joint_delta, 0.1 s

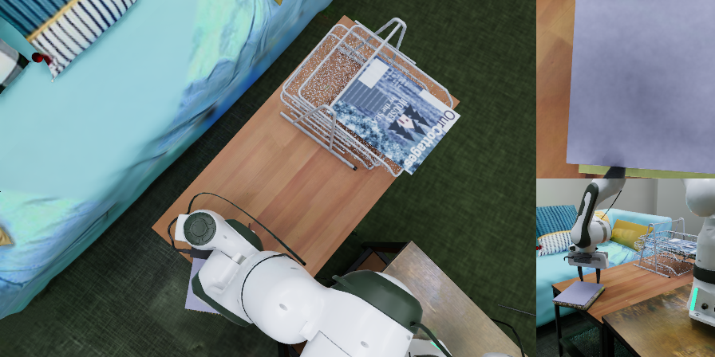R joints 11 44 0 -113 0 159 -72, 570 117 37, -1 1 -100, 80 61 0, 76. Camera 456 31 1168, 12 -10 -99, -70 -71 -1

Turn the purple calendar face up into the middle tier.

R525480493475495505527501
